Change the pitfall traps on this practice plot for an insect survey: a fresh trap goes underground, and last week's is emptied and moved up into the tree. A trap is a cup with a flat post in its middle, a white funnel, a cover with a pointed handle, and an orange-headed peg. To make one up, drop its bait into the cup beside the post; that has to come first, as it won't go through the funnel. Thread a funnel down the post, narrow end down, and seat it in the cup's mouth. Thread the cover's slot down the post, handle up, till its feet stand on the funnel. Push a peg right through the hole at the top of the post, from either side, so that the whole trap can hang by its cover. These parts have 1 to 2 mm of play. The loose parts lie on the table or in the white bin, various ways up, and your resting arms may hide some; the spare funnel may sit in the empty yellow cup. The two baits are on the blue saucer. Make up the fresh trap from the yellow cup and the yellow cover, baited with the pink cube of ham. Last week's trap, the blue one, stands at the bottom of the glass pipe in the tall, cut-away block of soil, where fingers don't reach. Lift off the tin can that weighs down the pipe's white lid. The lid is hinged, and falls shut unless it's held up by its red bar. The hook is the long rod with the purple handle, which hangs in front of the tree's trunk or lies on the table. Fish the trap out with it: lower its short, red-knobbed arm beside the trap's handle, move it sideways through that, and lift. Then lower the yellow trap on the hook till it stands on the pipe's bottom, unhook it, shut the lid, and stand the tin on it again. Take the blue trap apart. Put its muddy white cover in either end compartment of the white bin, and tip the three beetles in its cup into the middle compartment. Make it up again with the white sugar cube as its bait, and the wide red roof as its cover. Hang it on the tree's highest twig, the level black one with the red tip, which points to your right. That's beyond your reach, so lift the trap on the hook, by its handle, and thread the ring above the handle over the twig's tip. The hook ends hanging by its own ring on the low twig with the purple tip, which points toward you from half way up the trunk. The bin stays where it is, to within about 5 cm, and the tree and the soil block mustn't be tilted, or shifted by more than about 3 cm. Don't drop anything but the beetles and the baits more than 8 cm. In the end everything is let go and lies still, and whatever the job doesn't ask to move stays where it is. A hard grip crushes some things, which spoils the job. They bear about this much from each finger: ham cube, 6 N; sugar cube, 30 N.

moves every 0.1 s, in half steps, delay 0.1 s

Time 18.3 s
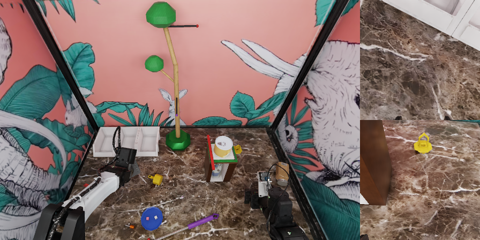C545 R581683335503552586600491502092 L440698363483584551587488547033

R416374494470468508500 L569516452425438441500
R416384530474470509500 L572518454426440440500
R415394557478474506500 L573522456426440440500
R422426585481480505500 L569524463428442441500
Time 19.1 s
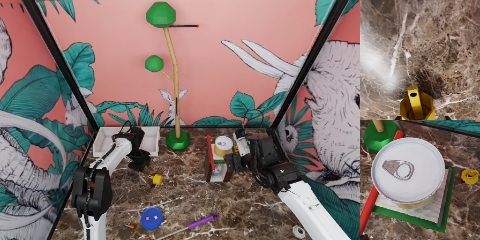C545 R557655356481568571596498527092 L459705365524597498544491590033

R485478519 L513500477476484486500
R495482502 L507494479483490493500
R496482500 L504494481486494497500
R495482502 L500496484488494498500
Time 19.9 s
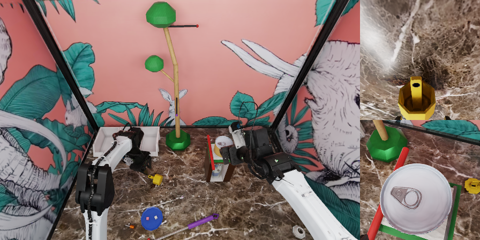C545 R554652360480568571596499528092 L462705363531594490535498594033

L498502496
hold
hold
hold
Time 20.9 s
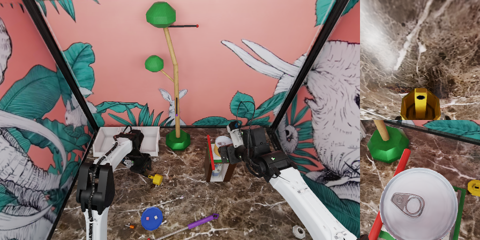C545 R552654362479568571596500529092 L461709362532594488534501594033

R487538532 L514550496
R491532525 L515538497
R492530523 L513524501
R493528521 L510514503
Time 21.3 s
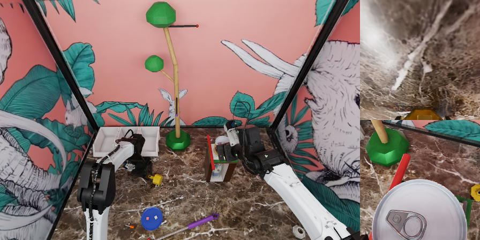C545 R551657366479567571596500529092 L462715361532594488533501594033

R494530519 L506512501
R494530515 L505512498
R495530513 L506512497
R495530513 L506510497
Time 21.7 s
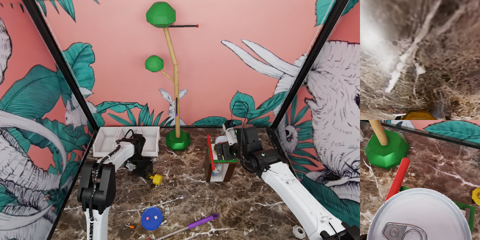C545 R550658369478567571596500529092 L463716362532594489533499594033

R495532513 L504506498
R495534513 L501504498
R497532510
R498526508
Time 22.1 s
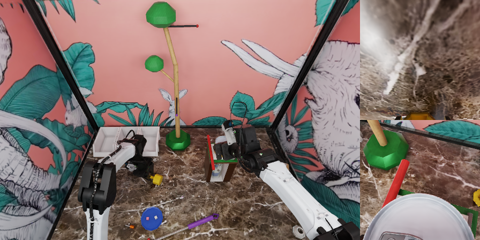C545 R550660370478566572596500529092 L463717362532594489534499594033

R498522503
R498520503
R498522503
R498522503
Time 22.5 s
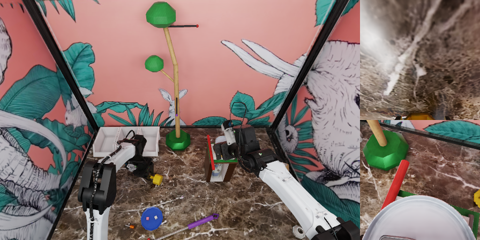C545 R549660371478566572596500529092 L463717362532594489534499594033

R499518502
R499510502
hold
hold
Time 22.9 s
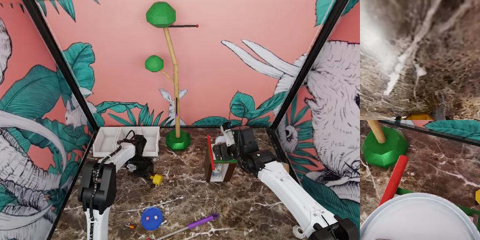C545 R549663371478567571596500529092 L463717362532594489534499594033

hold
hold
hold
R500502500498500499460 L500500500498500499468
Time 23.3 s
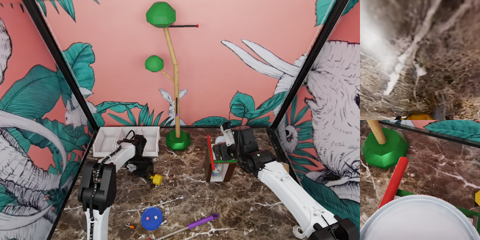C545 R549663371478567571596500529092 L463717362532594489534499594033

R500502500498500499460 L500500500498500499468
R501502498498500499460 L500500500500500500488
R501500498498500499460 L500500500500500500489
R503500499498500499460 L500500500500500500489
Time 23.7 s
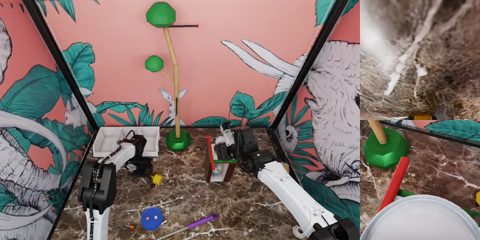C545 R549663371478567571595500530074 L463717362532594489534499594012

R503502499 L500500500500500500489
R503500499
R501500498
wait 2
R508476493496502500490 L500468500
R516450488492504498490 L501438498503504499490
R566440473496518500490 L519420506530528492490
R610434464502530501490 L537410512559554485490
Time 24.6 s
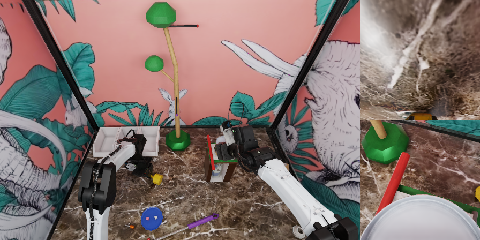C545 R549662370479570568595500530074 L463715361532594488534501594012

R649436456508542502490 L552410502578572480490
R663428452515546502490 L564410502589578477490
R657452451517544503490 L568418502590580475490
R653482453517544503490 L569424505590578475490
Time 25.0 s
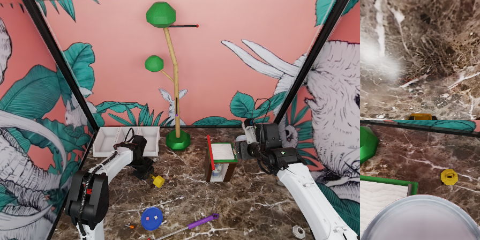C545 R572654364493571570599499511074 L468707356537593502559475577012

R623532473520536502490 L569426505591578473490
R593558498530526501490 L571424501593580474490
R551580520533514498490 L572422499595580474490
R527582534539506497490 L572420499596580472490
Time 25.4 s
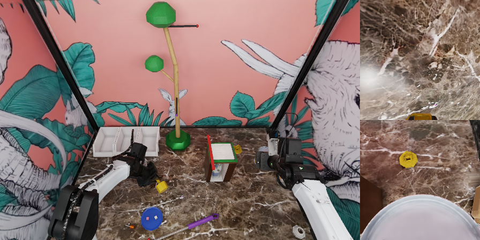C545 R592664357507572569600499491074 L475703352547587514575452545012

R513576542541502496490 L572422495597580470490
R513574546543502497490 L572422495597582470490
R511582541536502497490 L573426489599582471490
R511592534529502498490 L572426486600582469490
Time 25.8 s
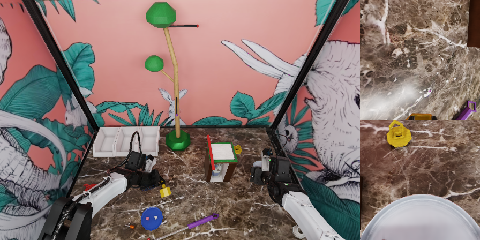C545 R593693355508572569599499489074 L483700346565573521576435492012

R510572527524502498490 L571432480600582469490
R510548527524502498490 L568434477601582468490
R510514531526502499490 L568440474599582467490
R509500528523502499490 L566448469597582467490
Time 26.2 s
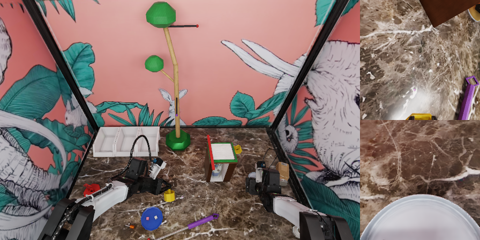C545 R593713354508573568599499490074 L491699341579559517558439446012

R508498514516502500490 L563460467594582468490
R508496507512502500490 L559474460593582470490
R507496499507502499490 L557478461594580468490
R507496499507502499490 L557478461595580466490
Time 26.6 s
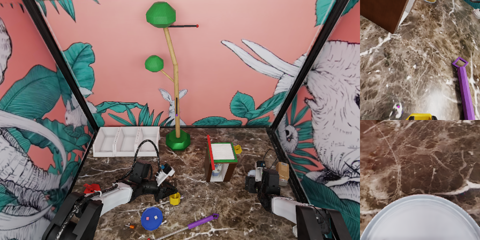C545 R594713357508569572599499490074 L498700336588547504526459413012

R507496499504502500490 L554478469582572469490
R505496498506502501490 L554478478570564471490
R504496500 L543488490554546473490
R503496499 L529508493541532477490
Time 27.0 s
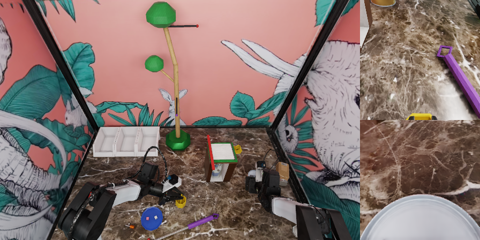C545 R594713357507568573599500490074 L505703331591540488493485401012

R503496502 L516516493527520481490
R502496501 L512510495521514484490
R502496501 L507506495515508490490
R501496503 L504504493510506494490
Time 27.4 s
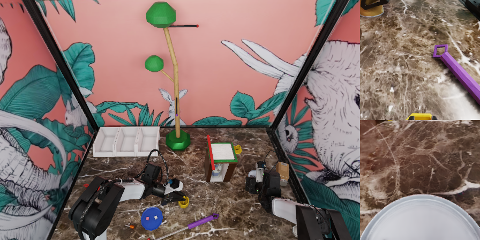C545 R594713356508567573599500490074 L507706330592535483483495401012

R501496503 L503504495509504496490
R499496502 L503504495508502498490
R501496503 L503504495508502498490
R501496503 L503504495507502499490
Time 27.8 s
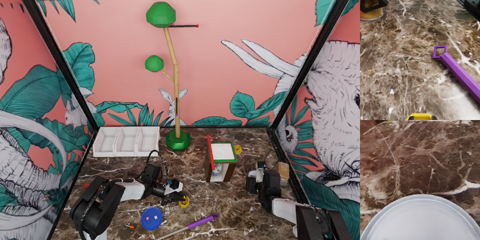C545 R594713356508567573599500490074 L507706330592534483483497402012

R499496502 L502504497
R499496502 L502504497
R499496502 L501504498
R501496503 L501504498
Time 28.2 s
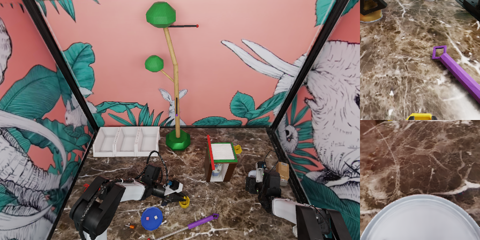C545 R594713356508567573599500490074 L508706330593534483482499402012

R499496502 L500504500
L498504499
R499496502
hold
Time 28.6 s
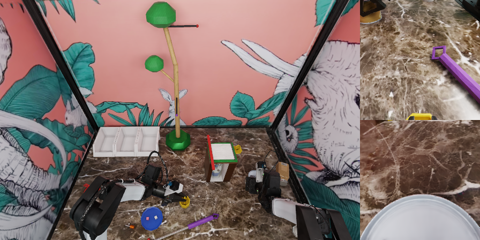C545 R594713356508567573599500490074 L508706330593533482481500402012

hold
hold
R502496501501500498518 L498504499497500501522
R502496501501500498518 L498504499497500501522
R502498501501500498516 L498500499497500501518
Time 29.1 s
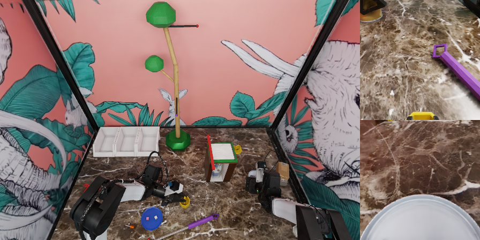C545 R594713357508567574599500489083 L507708329592536483482500402023

L504484505501502494500
R499506497 L505476507503502490500
R500508496 L507476508503502490500
R496494470488500500500 L478474499497504494500
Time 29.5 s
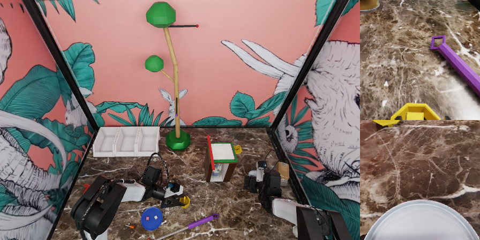C545 R594712357508566575599500489091 L507710329591538483483498402032

R495478444478500502500 L449472492491506500500
R498450414472508505500 L411476482491492525500
R504438396467514509500 L386476474493480549500
R529452376459538520500 L377480458497472570500
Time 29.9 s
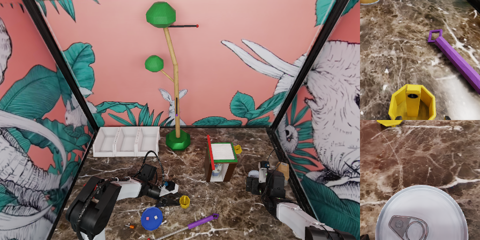C545 R594704351509568573599500488091 L499708329589542484485494401032

R553472358448562530500 L370498445497468583500
R573498348443574536500 L365522435491462589500
R576508345443578536500 L360534434490458591500
R576526350445576536500 L365540437488456585500
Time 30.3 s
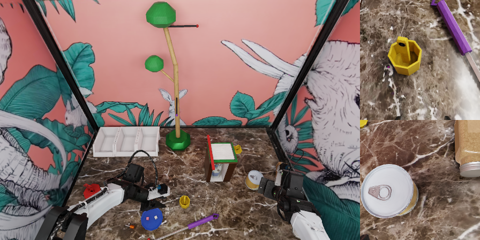C545 R602693338518576562593507465091 L485702325575566498499497400032

R573534355450574536500 L372540441490456579500
R569554358451574537500 L396536448491464564500
R566570360450572539500 L419530452492472551500
R550568379457562535500 L447522468495482534500
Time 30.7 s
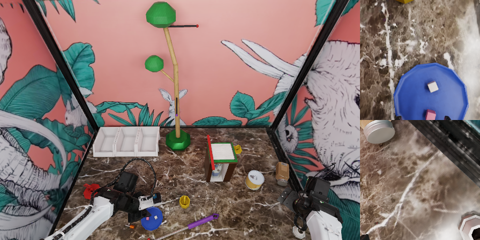C545 R621697315526591531565508424091 L467706316544589509520500402032

R541558399464552530500 L463514479494486522500
R518530439477530519500 L476510489497490514500
R504510468487514511500 L483506490497492510500
R493500484492504507500 L487504490499494506500
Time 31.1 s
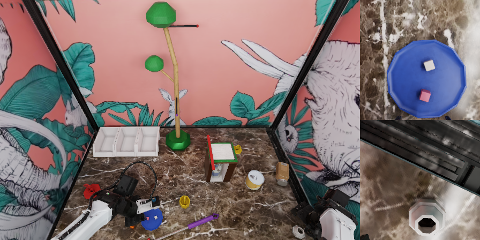C545 R629706301519598510541502409091 L463707314535593509524501403032

R492498491493502508500 L489504491497496505500
R490498490493502508500 L492502493
R490498490493502508500 L496502495
R490502490494500506500
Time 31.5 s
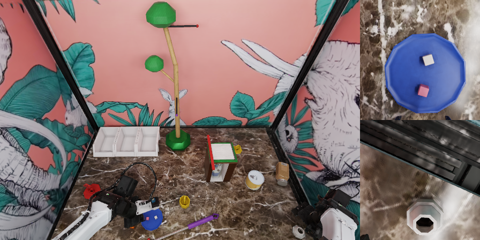C545 R629706301519598510540501409091 L462708313532594509526500403032

R492504491494500506500
R494504494
hold
hold
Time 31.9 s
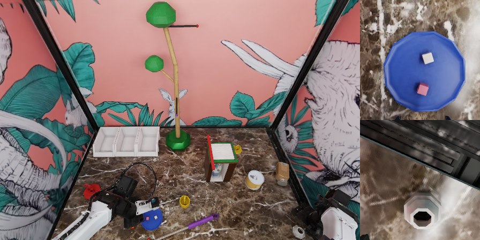C545 R627706300515599507540500408091 L461708313532594509526500404032

hold
R503498502
R503498502
hold
hold
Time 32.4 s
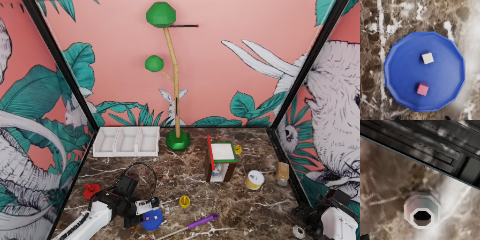C545 R627706300515599507540500408091 L461708313532594509526500404032

hold
R501516503501500498473 L502504501500512500500
R501532503502502497473 L503508502500526500500
R499546502504504498487 L503512502500538500500
R495556497 L505514503500544500500
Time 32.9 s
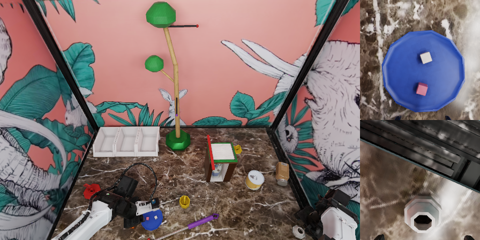C545 R628708300517598507540500408065 L461709312531595507521500402032

R497552498 L509514508502544497500
R501546503 L514514512503540495500
R499544502 L515516513503528495500
R497542498500500500500 L519514515504518493500
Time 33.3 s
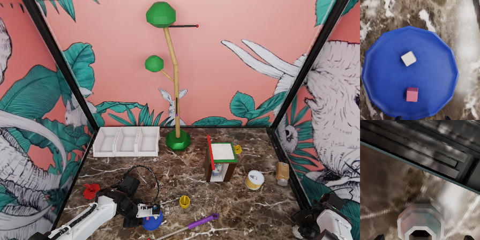C545 R627715299516598507539500408065 L461713311530595498502498400032

R495534497 L518508517507512492500
R497522498 L517510514504506493500
R497514498 L516516509501506494500
R495512497 L514520503500504496500
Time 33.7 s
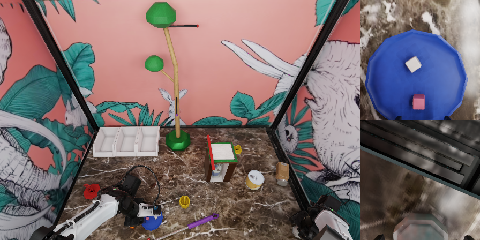C545 R628718300516598507539500408065 L462714313531595500498500400032

R491512495 L513520501498504495500
R491512495 L514520503500504496500
R491510495 L516520504
R497506498 L514514503
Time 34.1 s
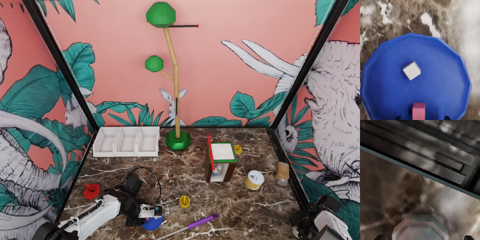C545 R627719299516598507539500408065 L463717313531595499497500400032

L510508503
L507504504
L507504504
L506506501
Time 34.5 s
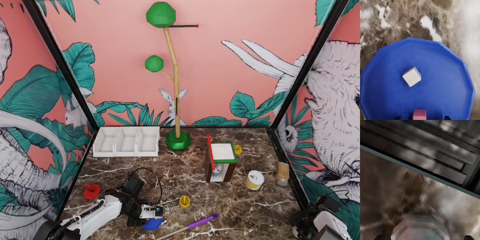C545 R627719299516598507539500408065 L464718313531595500495501400032

L506506501
L504504500
L504502500
hold
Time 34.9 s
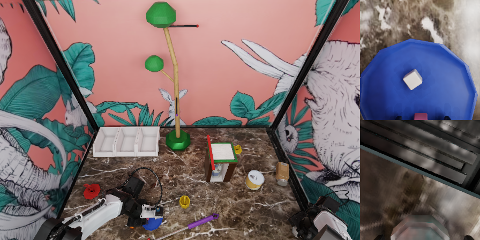C545 R627719299516598507539500408065 L465719313532595499495501400032

hold
hold
hold
R498500499500500500460 L500500500500498500477
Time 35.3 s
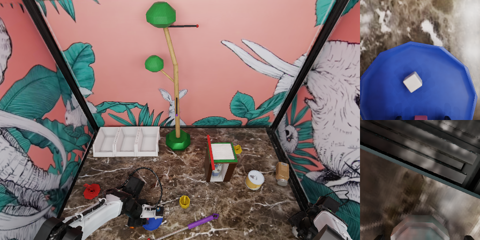C545 R627719299516598507539500408065 L465719313533594499495500400032

R498500499500500500460 L500500500500498500477
R498500499500500500460 L498500499500498500488
R498500499500500500460
R498500499500500500460
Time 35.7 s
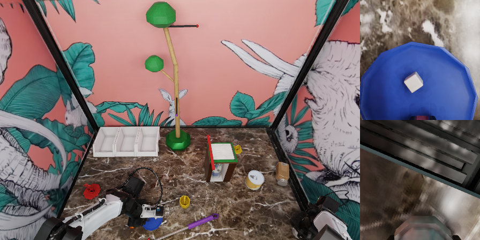C545 R627719299516598507539500408045 L465719313533594499496500400010

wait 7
R496472500 L500474500498498499500
R490444501502498501490 L504448500498494499500
R456424525516478493490 L535430520498456495500
R432412556530458483490 L568418543500420491500
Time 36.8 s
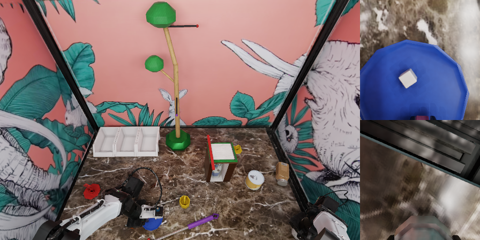C545 R625717299516598507540500409045 L465716312533594499499499400010

R400418574542444478490 L591426554504402489500
R383434572545440482490 L595436563507392488500
R382442571543440481490 L595448572512388486500
R388436576545440477490 L593454578515386486500
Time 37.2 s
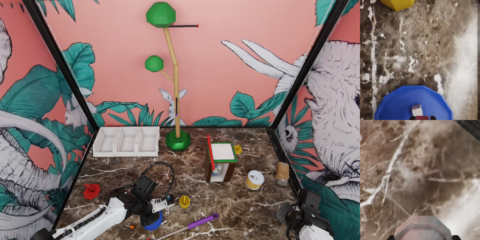C545 R608704310522591535569511428045 L479707315534593511535498406010

R392426586549442475490 L596470573514394487500
R394416594556446474490 L597480569516402488500
R388408600562444476490 L593482560516422488500
R381400605566440477490 L584482555518440489500
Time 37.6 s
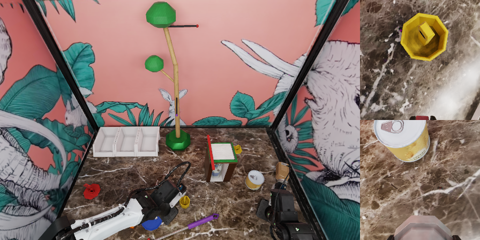C545 R586695320511578561593514465045 L494706319528593526571498429010

R381400600564440477490 L555478549517458491500
R382396599565438475490 L531476543516472493500
R398416582553448480490 L513476537515482495500
R413432568544456484490 L513478533515488497500
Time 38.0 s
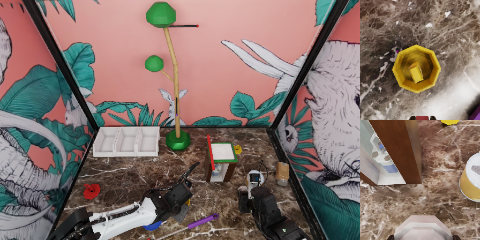C545 R566687331493562578600507503045 L501706321524592532582498443010

R447446548533474491490 L514478531515492497500
R471448534527484497490 L514478531515494497500
R485454526521494503490 L513482526513496498500
R490460522517496503490 L509490517508498498500
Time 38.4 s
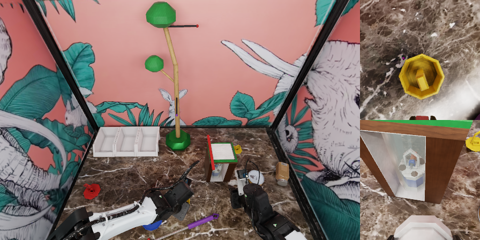C545 R559685336486556582599500517045 L502705324524590536584499446010

R492464518514496503490 L505498507
R491466516514496503490
R492470514511498504490
R493476512510498503490
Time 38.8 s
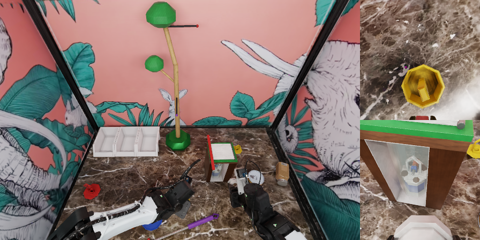C545 R558683337485553583598499518045 L503704326524589539585500447010

R497482510505500503490
R499486506
R498490503
R499492502
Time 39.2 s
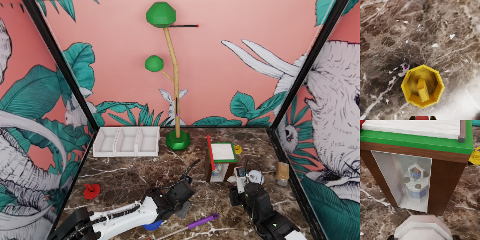C545 R557681338484550585598500519045 L503704326524589539585500447010

R499496502
hold
hold
hold
